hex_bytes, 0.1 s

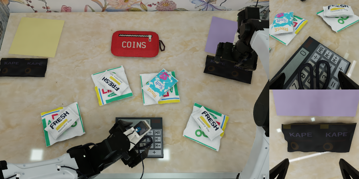R 350 785 474, 5 99 16, 96 0 -29, 91. L 6 793 202, 59 62 51, 60 8 -80, 91. Camera 864, -1 91 42, 100 1 0

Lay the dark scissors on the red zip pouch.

8008008008008008000007D880C83980B8157EA000
